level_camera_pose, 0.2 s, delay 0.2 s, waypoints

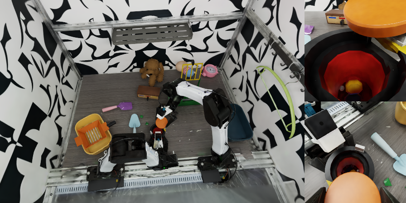R 40 807 403, -49 66 -56, -77 -4 63, 69. L 16 903 352, -2 26 96, 100 0 2, 62. Camera 940, -2 83 56, 100 2 0
R510702351451566444423496563069 L504726338498526596600500502062

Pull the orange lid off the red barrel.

R509697349447559439424498565058 L503726338498527596600499503021
